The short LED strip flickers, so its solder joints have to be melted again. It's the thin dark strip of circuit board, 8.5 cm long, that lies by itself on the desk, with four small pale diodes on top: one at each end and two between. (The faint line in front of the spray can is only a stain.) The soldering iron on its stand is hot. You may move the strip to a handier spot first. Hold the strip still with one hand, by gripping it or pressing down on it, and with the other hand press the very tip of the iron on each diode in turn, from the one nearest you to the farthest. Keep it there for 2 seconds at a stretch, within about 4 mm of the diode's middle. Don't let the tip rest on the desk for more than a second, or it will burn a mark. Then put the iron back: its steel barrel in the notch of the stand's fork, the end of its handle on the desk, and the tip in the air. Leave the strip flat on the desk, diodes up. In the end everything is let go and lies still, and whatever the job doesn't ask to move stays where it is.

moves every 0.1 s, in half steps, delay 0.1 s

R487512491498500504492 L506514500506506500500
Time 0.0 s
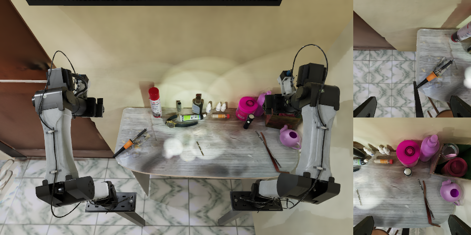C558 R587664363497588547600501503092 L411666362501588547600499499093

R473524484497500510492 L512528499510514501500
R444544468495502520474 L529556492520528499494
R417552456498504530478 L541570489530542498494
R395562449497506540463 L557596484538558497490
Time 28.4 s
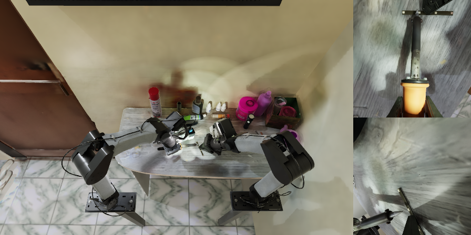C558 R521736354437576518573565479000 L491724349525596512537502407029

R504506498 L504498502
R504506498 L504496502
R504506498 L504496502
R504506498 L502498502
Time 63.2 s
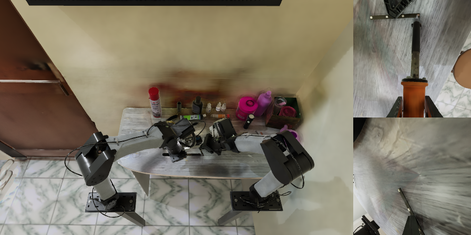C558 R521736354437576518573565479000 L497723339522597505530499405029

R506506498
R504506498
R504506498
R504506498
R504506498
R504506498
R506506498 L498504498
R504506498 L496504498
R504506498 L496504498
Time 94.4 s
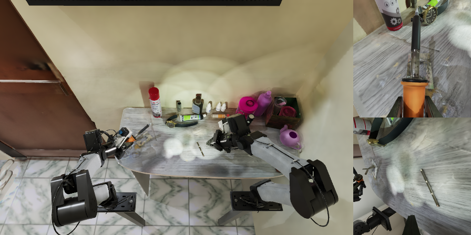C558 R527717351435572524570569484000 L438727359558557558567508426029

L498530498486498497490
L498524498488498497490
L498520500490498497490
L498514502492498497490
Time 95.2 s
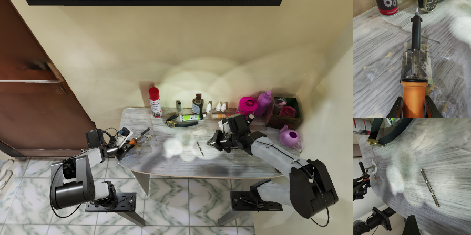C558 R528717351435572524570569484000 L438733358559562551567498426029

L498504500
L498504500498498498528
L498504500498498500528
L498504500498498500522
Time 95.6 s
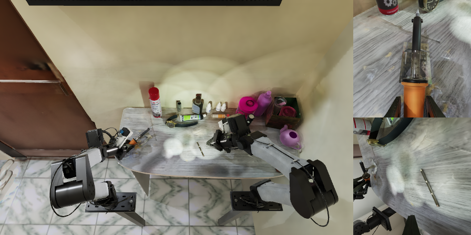C558 R528717351435572524570569484000 L438733359559562551567498426044

L498504498
L498504498
L498504498
L498486500508498501500
L498468502518500503500
L492436497524500506506
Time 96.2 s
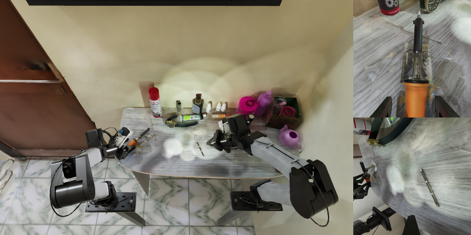C558 R528717351435572524570569484000 L438732359559561553567499426055

L489418489522500506506
L487418487518502505508
L486420495518506505505
L494448498512508503500
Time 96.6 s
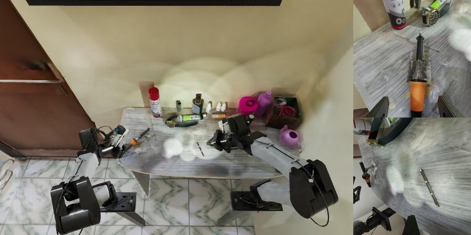C558 R528717351435572524570569484000 L435721358556559559570505429064

L500472500512508503500
L504486498508508503500
L504490496506506502500
L504490498506506502500
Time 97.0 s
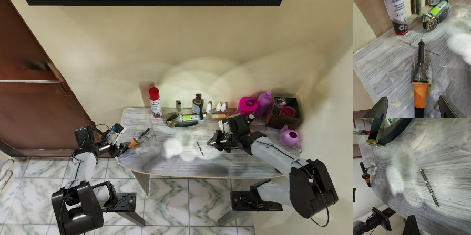C558 R528717351435572524570569484000 L434717358556557559569507428065

L504490498506504502500
L504492500506504500500
L502496498
hold
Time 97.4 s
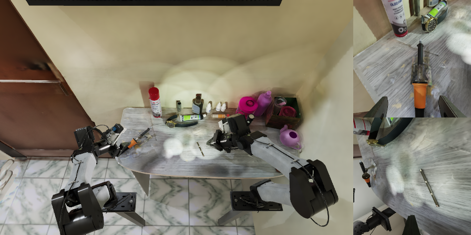C558 R528717351435572524570569484000 L435716358557556560567510427065

hold
hold
hold
hold
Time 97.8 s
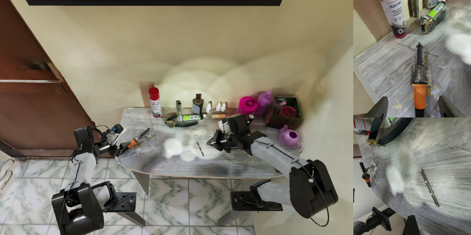C558 R528717351435572524570569484000 L435716358557556560567510426065

hold
hold
hold
hold
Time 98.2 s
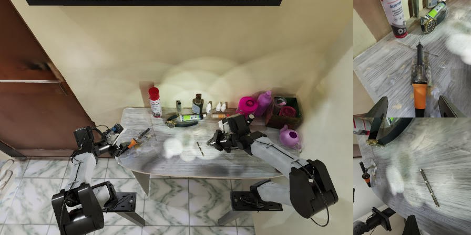C558 R528717351435572524570569484000 L435716358557556560567510426065

hold
hold
hold
hold
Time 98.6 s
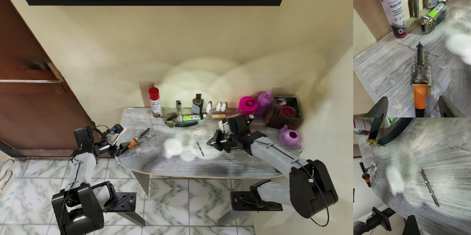C558 R528717351435572524570569484000 L435716358557556560567510426065

hold
hold
hold
hold
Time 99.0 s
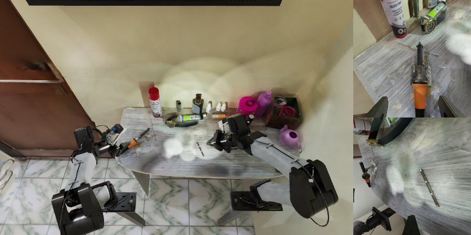C558 R528717351435572524570569484000 L435716358557556560567510426065

done
